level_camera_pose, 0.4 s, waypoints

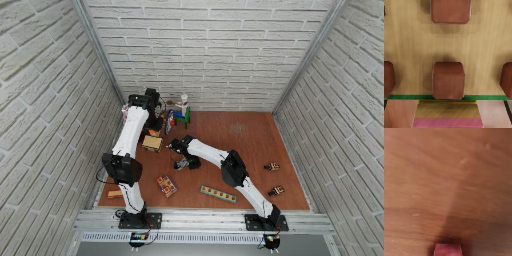R 38 864 404, 28 96 7, -25 1 97, 33. L -184 645 498, -3 97 24, 98 8 -18, 31. Camera 889, 1 79 62, 100 -1 0
R509716351528596507475501597033 L454661375497597524598508482031

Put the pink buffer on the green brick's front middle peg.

R510716351528596507475501597000 L454661375497597524598508482000
